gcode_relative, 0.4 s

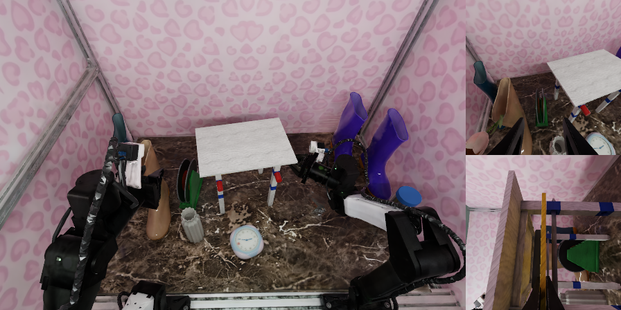R 397 -119 248, 57 82 1, 1 0 -100, 5. L 229 255 416, 92 -19 -34, -21 -98 0, 44. Camera -119 55 892, 64 1 -77, -1 -100 -2

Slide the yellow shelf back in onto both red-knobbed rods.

T1 G91 G1 X-0.2 Y5.7 Z-1.8 A0.1 B0.2 C-1.8 S0.0
T2 G91 G1 X0.0 Y0.0 Z0.0 A0.0 B0.0 C0.0 S44.0
